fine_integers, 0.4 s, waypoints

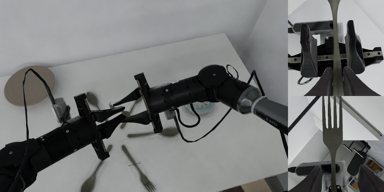R 296 25 250, 11 93 -36, -77 -15 -63, 35. L 271 34 287, 38 -89 -24, 73 14 67, 10. Camera 13 44 770, 51 -13 -85, -25 -97 0
29615,2484,25048,-17447,9075,4727,3513,27132,3431,28701,14919,10385,-2928,981

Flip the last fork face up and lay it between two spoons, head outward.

29792,3553,25505,-17486,8838,4425,3508,27139,3428,28722,14912,10376,-2923,0
